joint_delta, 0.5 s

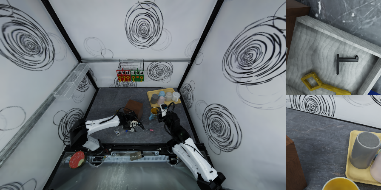R joints 27 30 34 -22 4 2, 241 -198 261, 88 36 -31, 38 -93 0, 30. L joints -57 90 60 -50 -9 37, 188 57 87, 23 -9 -97, -97 5 -24, 17. Camera -121 -57 892, 64 -1 -77, -1 -100 1

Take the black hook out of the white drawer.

L508532451585501509499
